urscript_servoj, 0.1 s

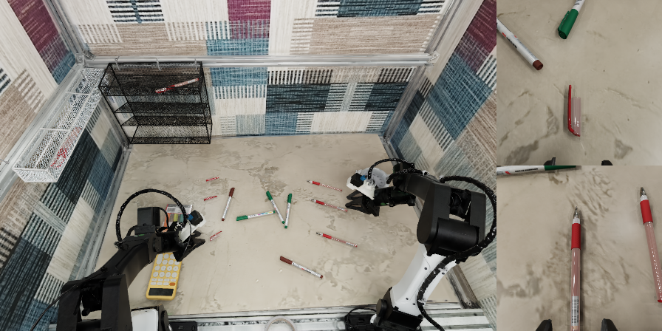R joints -18 110 69 -44 -48 -85, 372 -301 63, 29 69 -67, 92 -39 0, 32. L joints 5 73 28 -18 43 54, 257 213 64, 37 -64 -67, -86 -51 1, 29. Camera -113 56 880, 63 -1 -78, -3 -100 -1
servoj([-0.3213, 1.9171, 1.2035, -0.7684, -0.8464, -1.4770]) # right
rq_move(168) # right
servoj([0.0891, 1.2740, 0.4874, -0.3146, 0.7434, 0.9350]) # left
rq_move(177) # left

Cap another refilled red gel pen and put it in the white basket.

servoj([-0.2350, 1.9401, 1.1528, -0.6088, -0.8343, -1.3527]) # right
rq_move(169) # right
servoj([-0.0323, 1.3818, 0.4656, -0.0967, 0.6738, 0.7965]) # left
rq_move(158) # left
